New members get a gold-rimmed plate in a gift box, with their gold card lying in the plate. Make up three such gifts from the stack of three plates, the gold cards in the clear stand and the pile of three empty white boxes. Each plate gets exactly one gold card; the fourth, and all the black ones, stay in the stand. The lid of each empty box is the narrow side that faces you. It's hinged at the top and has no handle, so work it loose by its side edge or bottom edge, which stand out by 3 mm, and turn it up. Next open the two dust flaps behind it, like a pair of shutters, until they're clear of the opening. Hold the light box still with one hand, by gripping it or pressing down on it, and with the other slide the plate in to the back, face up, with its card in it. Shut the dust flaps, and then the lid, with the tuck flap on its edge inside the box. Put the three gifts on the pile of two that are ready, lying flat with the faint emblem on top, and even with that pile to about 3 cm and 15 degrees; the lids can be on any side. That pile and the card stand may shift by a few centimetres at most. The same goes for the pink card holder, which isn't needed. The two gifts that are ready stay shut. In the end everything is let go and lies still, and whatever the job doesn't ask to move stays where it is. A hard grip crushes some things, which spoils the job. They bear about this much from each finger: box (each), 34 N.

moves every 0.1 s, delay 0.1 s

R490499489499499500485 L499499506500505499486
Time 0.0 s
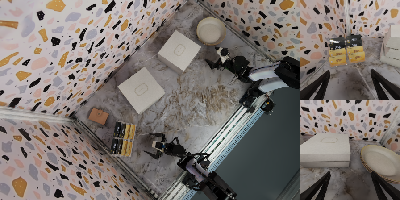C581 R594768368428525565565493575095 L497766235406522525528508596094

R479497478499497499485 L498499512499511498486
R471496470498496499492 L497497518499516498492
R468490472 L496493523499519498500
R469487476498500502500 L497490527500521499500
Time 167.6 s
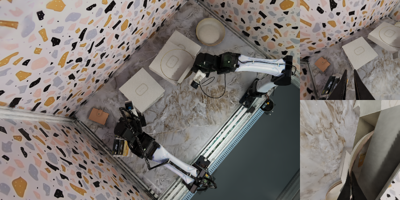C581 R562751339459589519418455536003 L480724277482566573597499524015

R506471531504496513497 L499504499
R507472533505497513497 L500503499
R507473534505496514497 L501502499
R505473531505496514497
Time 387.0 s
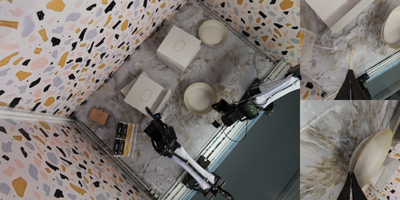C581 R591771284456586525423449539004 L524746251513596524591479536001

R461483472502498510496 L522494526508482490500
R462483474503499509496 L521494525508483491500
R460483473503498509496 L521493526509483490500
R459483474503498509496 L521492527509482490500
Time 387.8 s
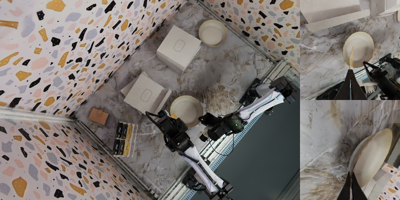C581 R570771266452585522423447536004 L538743262518590540569460560001

R474484487504499506496 L517501528510483491500
R487485497504500505496 L517510529510483491500
R495485503504500505496 L511520524508488494500
R496485503504501505496 L503521520507492497500
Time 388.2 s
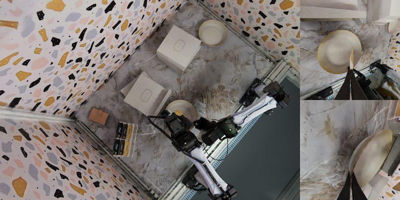C581 R565771262451585521423447535004 L545748267519586546555451567001

R495485502504501505496 L496518517507495500500
R495485502504501505496 L495509515507498501500
R494485502503501506496 L496506514507500502500
R495488502503501505496 L496504513506501502500
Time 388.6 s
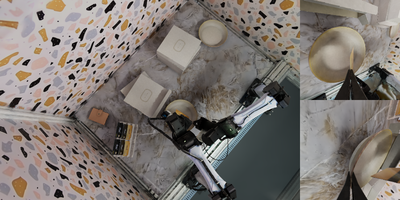C581 R564769262450584522424445534004 L545754268518585549551449569001

R497491503502500504496 L497507510505501502500
R497493502 L498507509504501502500
R498494501 L498506509504501502500
R499495499 L498505509504501502500
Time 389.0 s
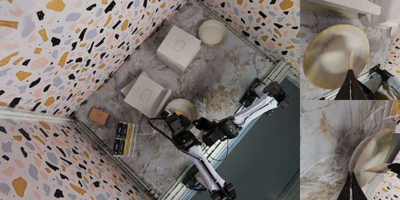C581 R564768263448582525425443533004 L545758269518585550551449569001

R499495499 L498505509504502502500
R499496499 L499506508504502502500
R499496499 L499503508504502501500
R499496499 L499501508503502501500
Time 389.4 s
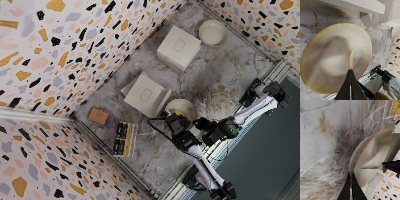C581 R564768263448582525425442533004 L545760269518585550551449569001

L498497509504502501500
L498497508503502501500
R501502500 L498497508503502501500
R501502500 L498498508503502501500
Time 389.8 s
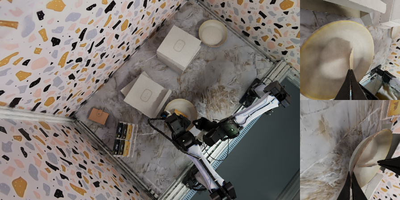C581 R563766263447581524426442533004 L545760269518584550551448569001

R501502500 L498498507503501501500
R501502500 L499499506
R501502500 L499500504
R501502500 L500500503
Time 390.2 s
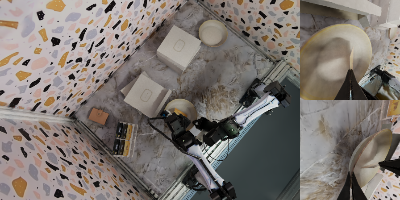C581 R563766263447581524426442533004 L544759270517583553552447567001

R501502500
R501502500
R501502500
R501502500
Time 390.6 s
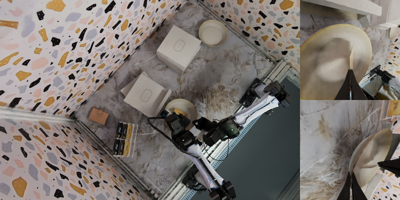C581 R563766263447581524426442533004 L545760271518583552552447567001

R501502500
R501502500 L499499500500500501516
R501502500 L500500500500500501516
R501502500 L500500499500500500512
R501502500
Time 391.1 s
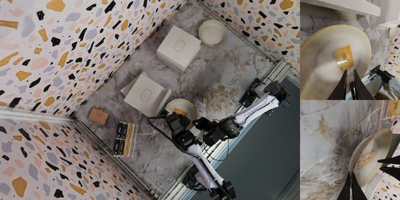C581 R563767263447581524426442533004 L545760271518583553552447567015

R501502500
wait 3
L498490494
L496480490
L496467485
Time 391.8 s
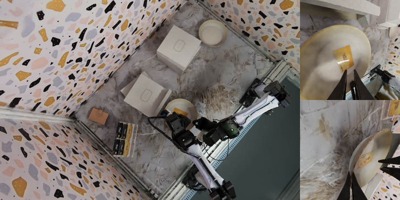C581 R564767263447581524426442533004 L545758271518583552553447566015

L496459481
L499455478
L502455478
L503457477497501498500
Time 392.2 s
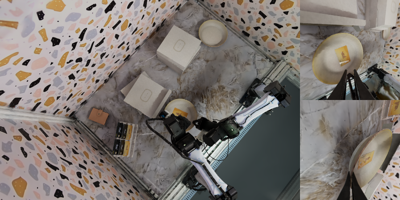C581 R564767263447581524426442533004 L541744268515582555553446565015

L505472480496501497500
L494484491497503502500
L483494502498505506500
L479497506499505507500
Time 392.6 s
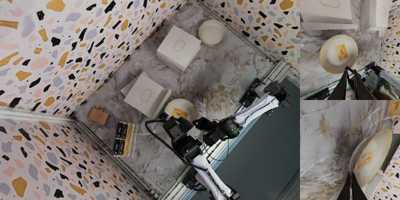C581 R564767263447581524426442533004 L539734266514582555557447563015

L473506513500505510500
L470513516500506513500
L464516522502506516500
L458516526503506518500
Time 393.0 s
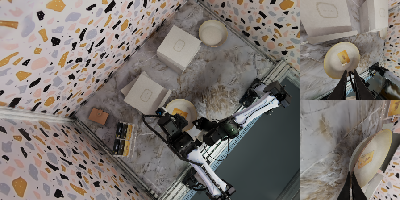C581 R564767263447581524426442533004 L533737272512583555565452558015

L456514528504506520500
L455513528505506520500
L455512529505506521500
L454511530506506521500
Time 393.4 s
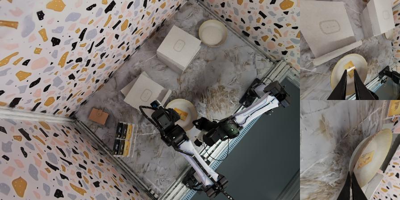C581 R564767263447581524426442533004 L523743280504582557576460551015

L454510530506505521500
L453509530506505521500
L452509530506505521500
L452508530506506521500
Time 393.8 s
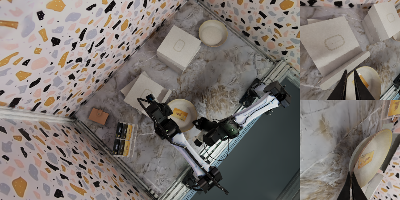C581 R564767263447581524426442533004 L512749289496579561585471544015

L452509530506506522500
L453508530507506522500
L454507530507505521500
R496502502497499495496 L454510530507505521500
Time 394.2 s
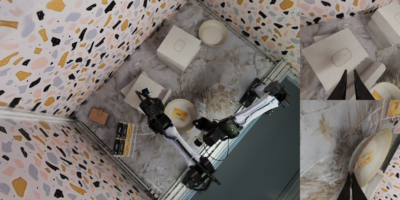C581 R564767263447581524426442533004 L502755297489575565592483535015

R493504504494497490496 L455512529507505521500
R492504503494496488496 L461511523506503518500
R485503508496497491496 L470514515505501514500
R485505509498497493496 L478512509504500510500
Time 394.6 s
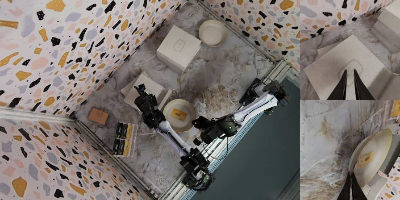C581 R561767264452586518422449536004 L493762304484571568596494529015

R489506507500497494496 L483509505503499508500
R493505504501497495496 L488516500502498505500
R496502502501497497496 L490522498500497503500
R497501501500498498496 L491524497500497502500
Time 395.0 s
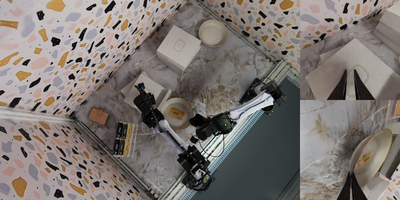C581 R559768265454587517420451535004 L492763306482568571596498527015

R497501501 L491518497500497502500
R497500501 L491515496500497502500
R497500502 L491513496500497502500
R497500502 L491515495500497502500
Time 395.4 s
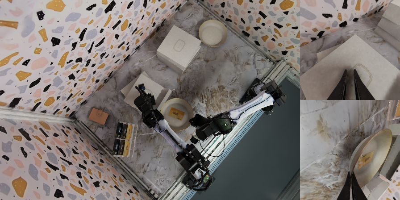C581 R559768265455588516419452535004 L491767306481568571596498527015

R497500502 L492517495500497501500
R499501501 L493518494499497501500
L494518494498497500500
L495518493498497500500
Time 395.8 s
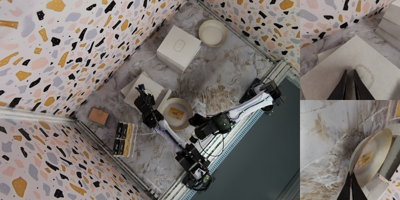C581 R558768266455588516419453535004 L491767307480566572596499527015

L495518493497497499500
L495518493497497499500
L496518492497497498500
L496518492497497498500
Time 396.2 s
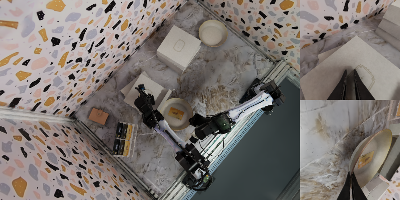C581 R559768266456588516419453534004 L490767307479565573596500527015

L496518492496497498500
L498517492496497498500
L500517492495498497500
L502517493495498497500
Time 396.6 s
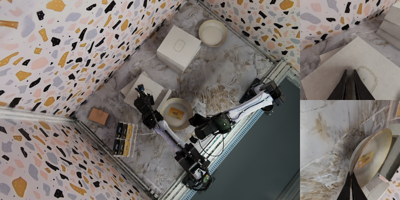C581 R559768266456588516419453534004 L489767307478563574596501528015

L502516493495499496500
L502516493495499496500
L502516493495499497500
L503516493495499497500
L503516493495499496500
L503516493495499496500
L503516493495499496500
L503515493495499496500
L503516493495499496500
R497500502500500499496 L503516493495499496500
R494500505499499498496 L503516493495499496500
R495500505 L503516493495499496500
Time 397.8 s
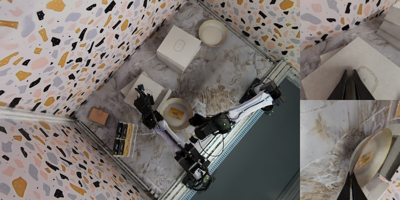C581 R558768266455588516419453534004 L489767307478563574596501528015

R498501506 L503516493495499496500
R496501507 L503516493495499496500
R494501507 L503516493495499496500
R490500509 L503516493495499496500
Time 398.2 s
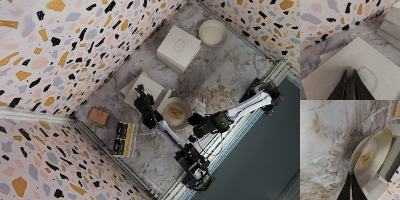C581 R556768267456589515418454534004 L489767307478563574596501528015

R489500511 L503516493495499496500
R489501510501500500496 L503515493495499496500
R490502509501500501496 L503516493495499496500
R490503508502500502496 L503515493495499496500
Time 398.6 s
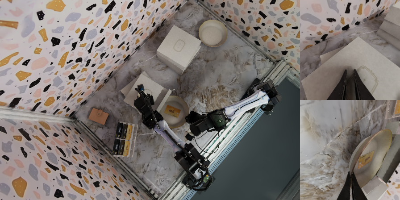C581 R553768270456589516418454534004 L489767307478563574596501528015

R487502509502500503496 L503516493495499496500
R484502510502500504496 L503516493495499496500
R482502511502500505496 L503516493495499496500
R481502511502501506496 L503516493495499496500
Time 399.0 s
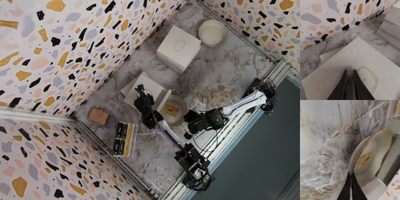C581 R551770272456588516418453533004 L489767307478563574596501528015

R482502510503501507496 L503516493495499496500
R482503511503501507496 L504515493495499496500
R481504512503501507496 L505515493494499496500
R482505514503502507496 L507515493494500496500
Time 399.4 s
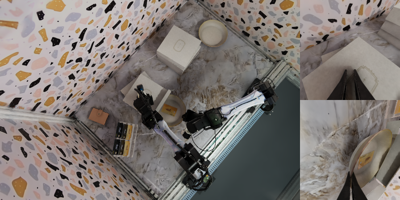C581 R548770272453587517419450532004 L488767307477563574596502529015

R486506513503502505496 L506516493494499496500
R490507510503501504496 L506515493495500496500
R493506508503501504496 L506514494495500496500
R495505508502501503496 L506514493495500496500
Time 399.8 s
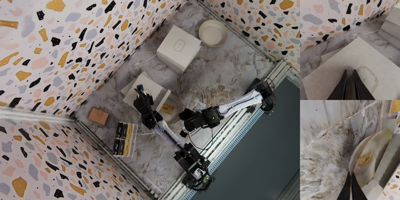C581 R545771274450585518421447531004 L488767307477563574596502529015

R496504508502502502496 L506515493494500496500
R497504507502502502496 L506515493494500496500
R497504507502502502496 L506515493495499496500
R497503507502502502496 L506514494495499496500
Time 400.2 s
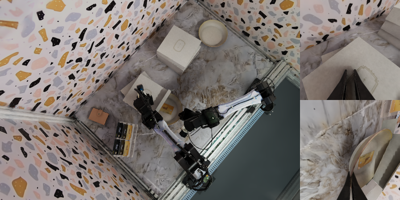C581 R544771274450585519421447531004 L488767307477563574596502529015

R498503506 L506514494495499496500
R499503505 L506515493494500496500
R499502503 L506515493494500496500
L506515493494500496500
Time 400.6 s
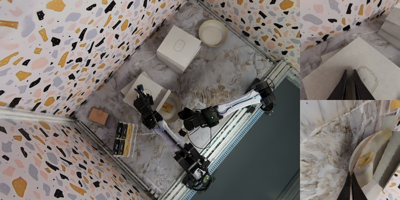C581 R544772276449583521423445531004 L488767307477563574596501529015

L506514494495499496500
L506514494495499496500
L506514494495500496500
L506514494495500496500
R495501502 L506515493495500496500
R490501505 L506514494495500496500
